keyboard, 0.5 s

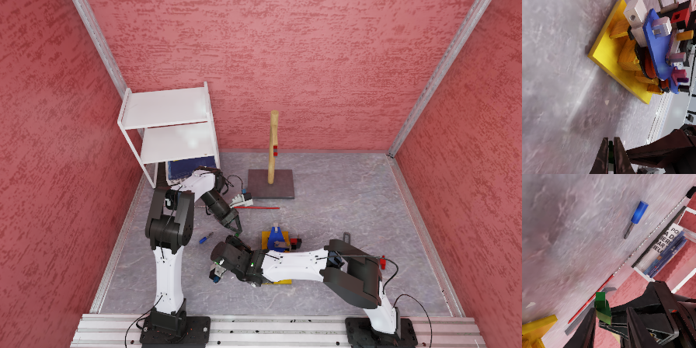R -93 823 373, -30 59 75, -68 -68 27, 30. L -74 829 418, 57 71 -40, 41 -68 -61, 5. Camera 901, 1 77 63, 100 -1 0

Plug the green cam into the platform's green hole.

L> x5
